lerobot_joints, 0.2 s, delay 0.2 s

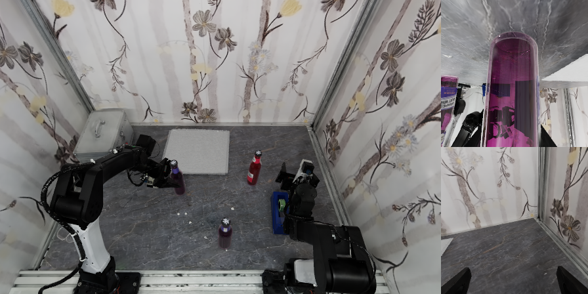R joints -4 77 13 60 8 6, 358 -353 163, 97 -21 -9, -21 -97 -9, 94. L joints -11 111 76 -43 52 -106, 350 102 95, -5 -78 -62, 100 -4 -2, 49. Camera -125 -56 883, 63 -1 -77, 0 -100 1
{"right_j1.pos": -4.3, "right_j2.pos": 77.4, "right_j3.pos": 12.9, "right_j4.pos": 60.0, "right_j5.pos": 7.9, "right_j6.pos": 5.8, "right_grip.pos": 100, "left_j1.pos": -11.0, "left_j2.pos": 110.8, "left_j3.pos": 75.6, "left_j4.pos": -43.1, "left_j5.pos": 51.5, "left_j6.pos": -106.3, "left_grip.pos": 52}

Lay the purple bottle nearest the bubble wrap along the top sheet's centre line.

{"right_j1.pos": -4.3, "right_j2.pos": 77.4, "right_j3.pos": 12.9, "right_j4.pos": 60.0, "right_j5.pos": 7.9, "right_j6.pos": 5.8, "right_grip.pos": 100, "left_j1.pos": -11.0, "left_j2.pos": 106.8, "left_j3.pos": 79.9, "left_j4.pos": -48.7, "left_j5.pos": 54.1, "left_j6.pos": -105.3, "left_grip.pos": 37}
